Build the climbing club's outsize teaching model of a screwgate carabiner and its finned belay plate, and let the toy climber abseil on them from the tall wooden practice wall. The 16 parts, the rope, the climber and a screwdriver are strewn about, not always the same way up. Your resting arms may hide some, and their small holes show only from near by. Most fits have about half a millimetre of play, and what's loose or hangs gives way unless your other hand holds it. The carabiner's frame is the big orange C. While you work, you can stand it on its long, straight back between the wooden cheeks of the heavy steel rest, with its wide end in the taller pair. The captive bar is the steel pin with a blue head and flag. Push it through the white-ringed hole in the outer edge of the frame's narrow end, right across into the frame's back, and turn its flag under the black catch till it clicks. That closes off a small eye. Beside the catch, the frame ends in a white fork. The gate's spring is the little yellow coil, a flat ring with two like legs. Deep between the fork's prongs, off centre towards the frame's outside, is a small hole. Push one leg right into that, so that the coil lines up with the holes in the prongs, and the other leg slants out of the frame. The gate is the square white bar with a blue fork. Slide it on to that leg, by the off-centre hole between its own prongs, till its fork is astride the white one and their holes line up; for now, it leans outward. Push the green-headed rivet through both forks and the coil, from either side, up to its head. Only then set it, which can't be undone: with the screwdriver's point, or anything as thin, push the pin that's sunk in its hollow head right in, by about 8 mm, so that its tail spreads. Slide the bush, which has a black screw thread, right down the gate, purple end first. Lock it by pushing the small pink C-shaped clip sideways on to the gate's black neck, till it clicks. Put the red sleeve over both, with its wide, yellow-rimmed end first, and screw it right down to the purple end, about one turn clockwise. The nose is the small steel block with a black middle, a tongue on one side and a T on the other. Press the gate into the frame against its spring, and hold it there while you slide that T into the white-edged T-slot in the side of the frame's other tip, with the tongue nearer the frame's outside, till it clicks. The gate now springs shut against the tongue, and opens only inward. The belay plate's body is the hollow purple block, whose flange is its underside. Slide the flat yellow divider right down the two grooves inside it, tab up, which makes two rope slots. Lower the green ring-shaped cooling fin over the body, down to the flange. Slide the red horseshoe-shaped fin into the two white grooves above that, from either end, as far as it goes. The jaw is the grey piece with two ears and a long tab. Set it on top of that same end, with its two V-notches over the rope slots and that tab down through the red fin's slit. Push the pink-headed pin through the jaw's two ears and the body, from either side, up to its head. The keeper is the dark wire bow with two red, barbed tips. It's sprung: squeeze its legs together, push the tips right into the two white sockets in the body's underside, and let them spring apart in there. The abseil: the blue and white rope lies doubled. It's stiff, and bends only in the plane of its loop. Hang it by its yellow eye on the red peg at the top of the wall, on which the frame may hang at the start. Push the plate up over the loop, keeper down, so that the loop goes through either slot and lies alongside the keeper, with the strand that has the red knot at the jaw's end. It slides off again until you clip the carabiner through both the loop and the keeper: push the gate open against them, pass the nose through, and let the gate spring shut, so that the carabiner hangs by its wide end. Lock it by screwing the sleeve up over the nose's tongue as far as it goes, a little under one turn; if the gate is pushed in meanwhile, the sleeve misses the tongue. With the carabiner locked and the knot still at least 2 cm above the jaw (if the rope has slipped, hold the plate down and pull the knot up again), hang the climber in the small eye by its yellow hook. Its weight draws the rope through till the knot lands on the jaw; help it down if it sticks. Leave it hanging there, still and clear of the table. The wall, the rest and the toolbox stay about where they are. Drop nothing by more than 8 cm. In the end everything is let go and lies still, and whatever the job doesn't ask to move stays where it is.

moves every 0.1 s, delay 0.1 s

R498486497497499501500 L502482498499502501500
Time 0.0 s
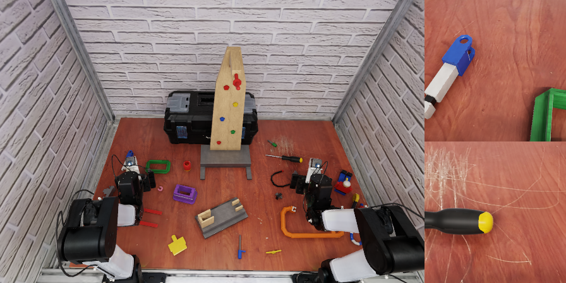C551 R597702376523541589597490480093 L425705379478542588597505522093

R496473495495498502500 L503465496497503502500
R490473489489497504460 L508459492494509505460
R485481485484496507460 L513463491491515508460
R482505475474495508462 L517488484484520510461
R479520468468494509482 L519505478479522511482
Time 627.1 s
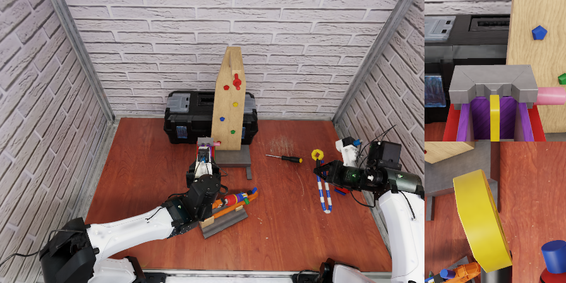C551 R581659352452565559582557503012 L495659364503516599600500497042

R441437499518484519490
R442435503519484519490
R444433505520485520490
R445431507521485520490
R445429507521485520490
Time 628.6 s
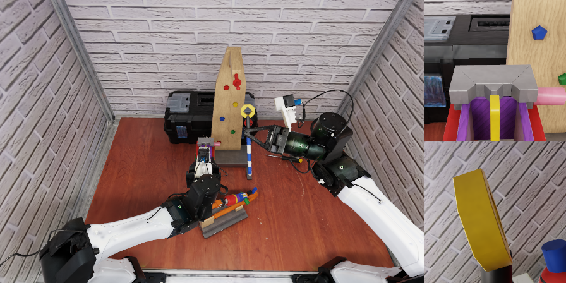C551 R520613354405497530518574565012 L495659364503516599600500497042

R485451498516492514490
R495463500513496510490
R503472501510498507490
R505475501509499506490
R505478503508500505490
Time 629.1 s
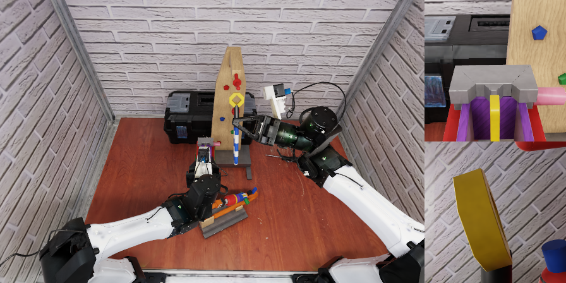C551 R513605355403485520505569573012 L495659364503516599600500497042

R505481505507501504490
R505481504507501504490
R505480502507501504490
R506479500507501504490
R506479498507501504490
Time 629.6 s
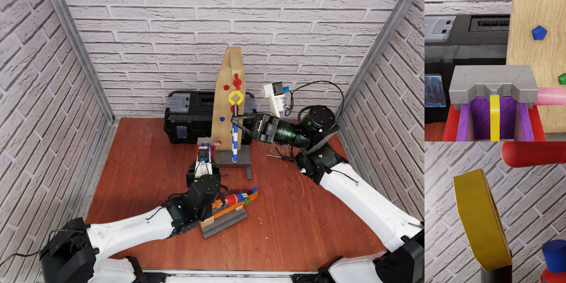C551 R512606357403484519503568573012 L495659364503516599600500497042

R506479498507501503490
R506480498506501503490
R505483499505501503490
R503491499503501502490
R501497499
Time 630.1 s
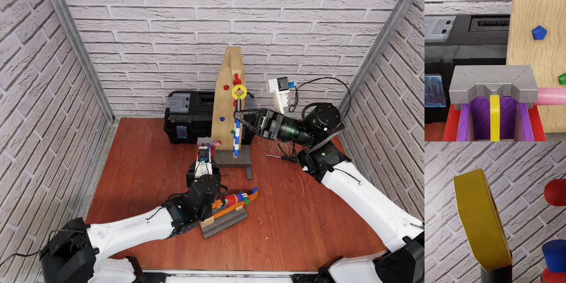C551 R513601356404480519502564577012 L495659364503516599600500497042

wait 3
R501501503
R502502506
R503502507
R502503508
R501504509
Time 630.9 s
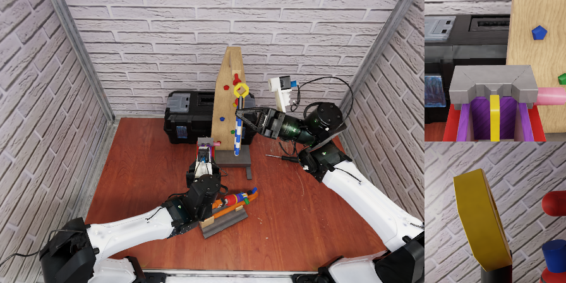C551 R515600357404480520502564577012 L495659364503516599600500497042

R500503508
R500502505
R499501502
hold
hold
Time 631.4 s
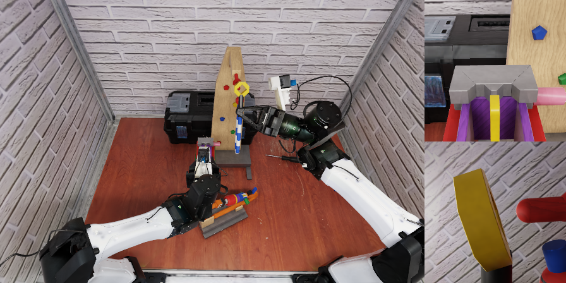C551 R515601359404480520503564577012 L495659364503516599600500497042

hold
hold
hold
hold
hold
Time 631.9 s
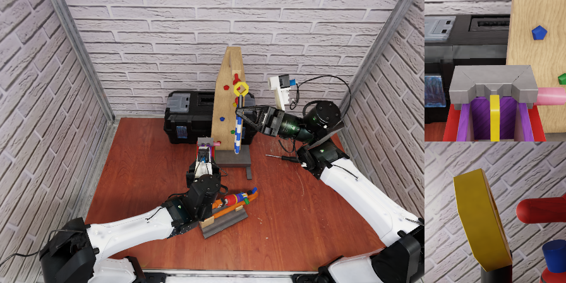C551 R515601359404480519502564577012 L495659364503516599600500497042

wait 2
R500501503
R500503505501500500490
R500504508
R500504507
R500504506
R500503505
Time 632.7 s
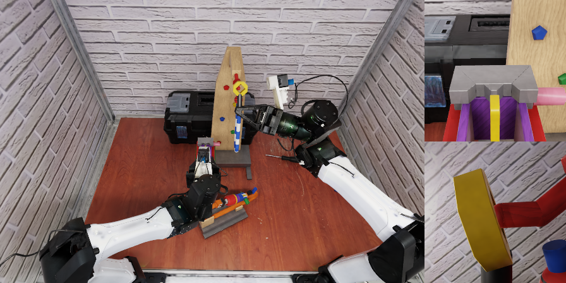C551 R515603362404480519502564577012 L495659364503516599600500497042

R500503506
R500503505
R500503506
R501503506
R500503507
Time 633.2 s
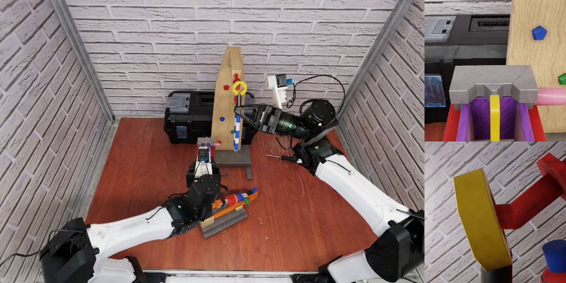C551 R514604364404480519502563577012 L495659364503516599600500497042

R501503506
R501502507
R501502508502500500490
R500502509
R501502508
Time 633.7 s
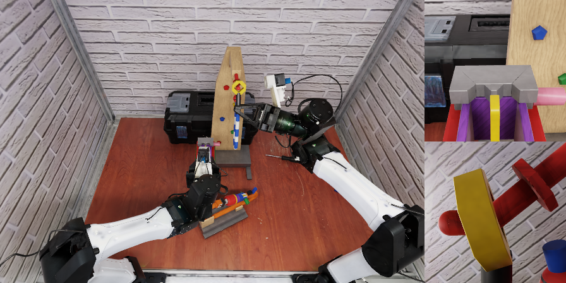C551 R514605367404480518502563578012 L495659364503516599600500497042

R501500504
hold
hold
hold
R500501502506501500490
R500503503511501500490
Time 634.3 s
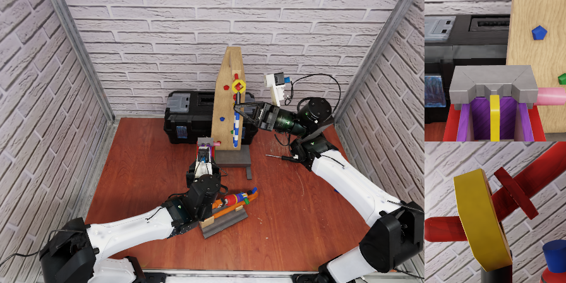C551 R514606368404480518502562578012 L495659364503516599600500497042

R500504504516501500490
R500506505519501500490
R500506505520501500490
R500507505520501500490
R500507505520501500490
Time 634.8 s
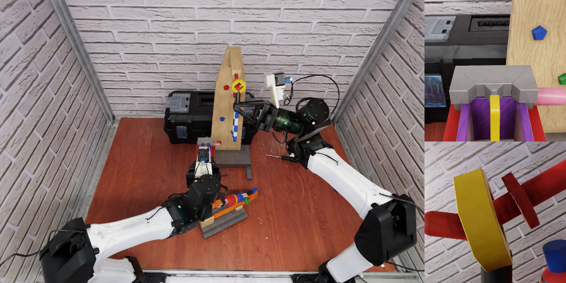C551 R514607370404477515502547588012 L495659364503516599600500497042

R500506505520501500490
R500505503515501500490
R500503501509500499490
R500502499505500499490
R500502499
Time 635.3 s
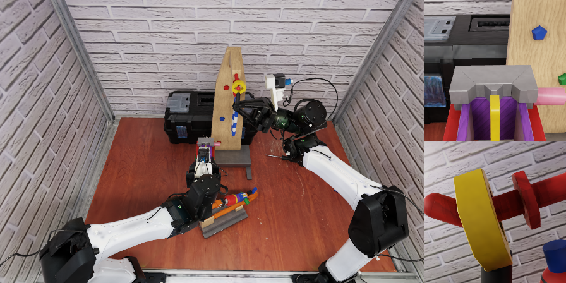C551 R514608372404474511502531595012 L495659364503516599600500497042

R500503499
R500503500
R500503499
R500503499
R500503499501500499514
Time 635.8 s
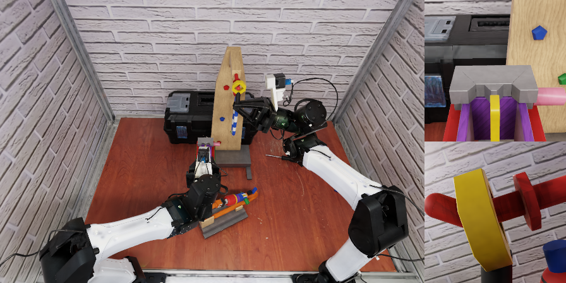C551 R514608372404474511503530595012 L495659364503516599600500497042

R499503499500500499513
R500502499500500499511
R499503501
R500502501
R500502501
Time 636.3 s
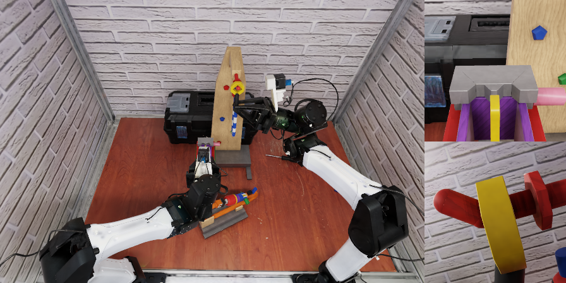C551 R514608371404474510503527596024 L495659364503516599600500497042

R499502501
R500502501
hold
hold
hold
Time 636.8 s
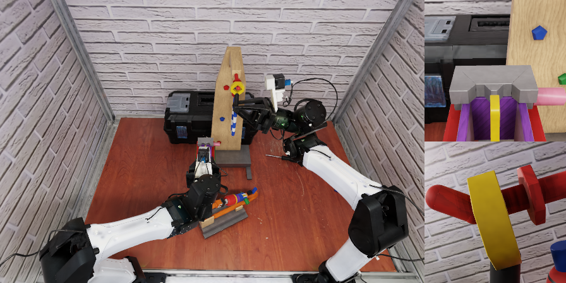C551 R514609372404475510503528596024 L495659364503516599600500497042

hold
hold
R501498499
R500498499
R500497499
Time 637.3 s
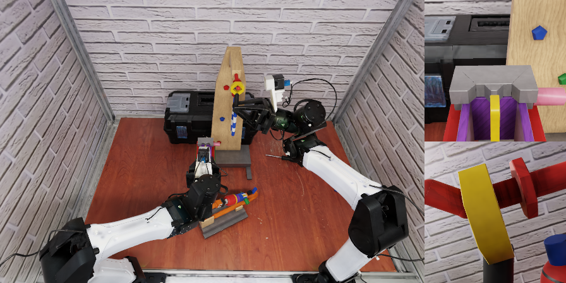C551 R514609372404475511503529596024 L495659364503516599600500497042

R500497499
R501498500
hold
R515503498 L513496502
R528507496 L526492504
R529507495 L526493505
R530511493503499499500 L530498504
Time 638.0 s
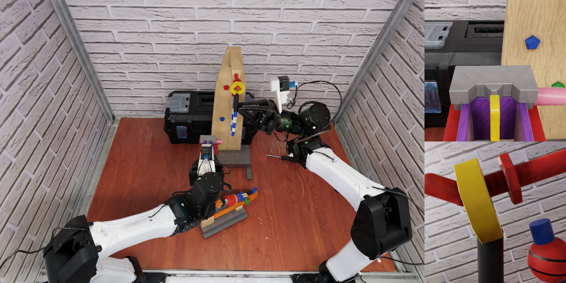C551 R520611373404475514506531595024 L499655365503515599600499497042

R528517490504498498500 L528502504498500501490
R524519489504497497500 L526502504
R521526492504499494512 L526501504
R516532492505501492512 L523501504
R513535492505501492507 L522501505498499502490
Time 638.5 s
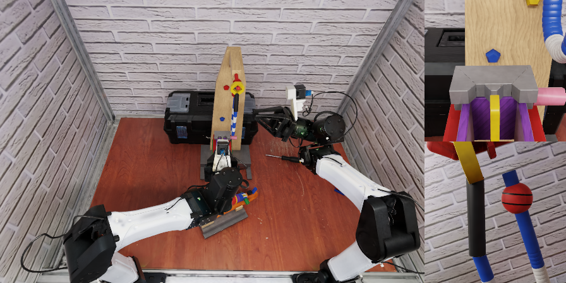C551 R531618372404477516509531595032 L510652366505515599600498495042

R513539494506503490500 L521502505498499502490
R512541497506503490500 L519503505498499503490
R511542498505503490500 L518503505498499503490
R507530499505502492500 L513506503498499503490
R506527499504501493500 L507508501498499503490
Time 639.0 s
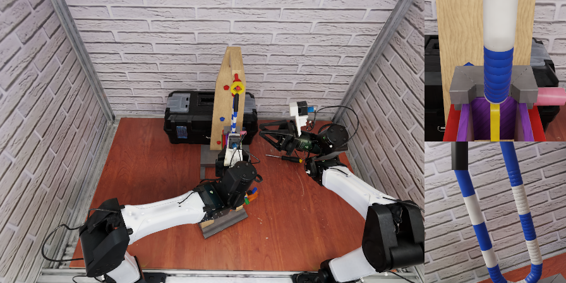C551 R536631370403486521517527595036 L517649369505515599600497496042

R505523498504501494500 L503510500498499503490
R506523498503501494500 L503510500498499503490
R505521498503500495500 L503510500499499503490
R504519498502500495500 L503509500
R503517498502499496500 L503508500
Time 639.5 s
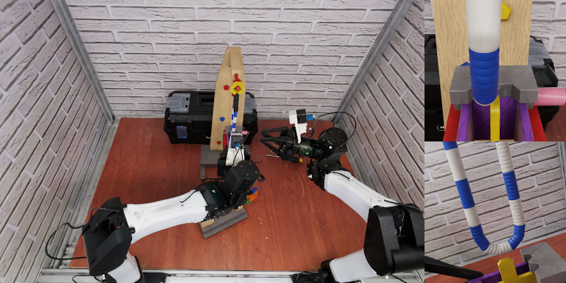C551 R538638370404491525522523595036 L518649369504515599600498496042

R503515498502499496500 L502505500
R503514498502499497500
R503514497502499497500
R502512497502499497500
R502508497502499498500
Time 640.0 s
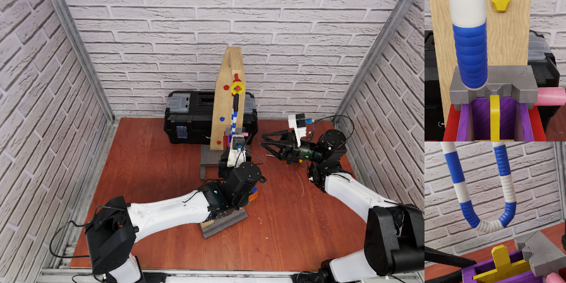C551 R539643370404493526524522595036 L519651369503516599600500497042

R501505497
R501505498
R500504498
R500504498
R500504498
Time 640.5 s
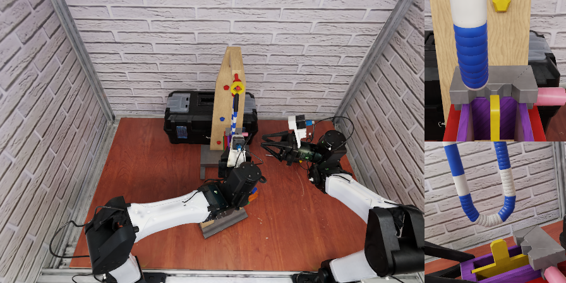C551 R540643370404494526525520595036 L519651369503516599600500497042

R500503498
R500502499
hold
hold
hold
